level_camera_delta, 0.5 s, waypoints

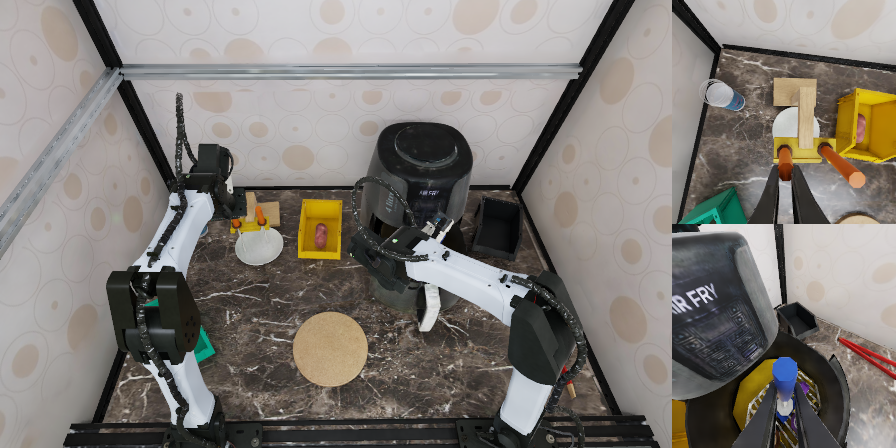R 223 663 475, 64 40 66, 69 7 -72, 18. L -253 676 589, -6 85 53, 99 -1 13, 14. Camera 884, 0 78 63, 100 -1 0

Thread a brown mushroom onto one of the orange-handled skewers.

R489506504498500489483 L552483388497538502486
